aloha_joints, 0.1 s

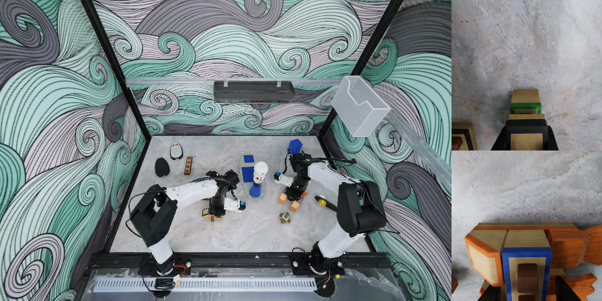R joints 8 97 62 -55 0 -43, 288 -264 46, 2 0 -100, 77 -64 1, 48. L joints -45 97 66 -59 1 47, 197 95 58, -2 0 -100, -100 3 2, 31. Camera -138 68 869, 66 -1 -75, 0 -100 0
[-0.787, 1.700, 1.151, -1.036, 0.018, 0.814, 0.31, 0.143, 1.692, 1.083, -0.951, 0.000, -0.748, 0.48]

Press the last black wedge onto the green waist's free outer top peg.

[-0.786, 1.685, 1.192, -1.092, 0.018, 0.806, 0.00, 0.143, 1.692, 1.083, -0.951, 0.000, -0.748, 0.48]
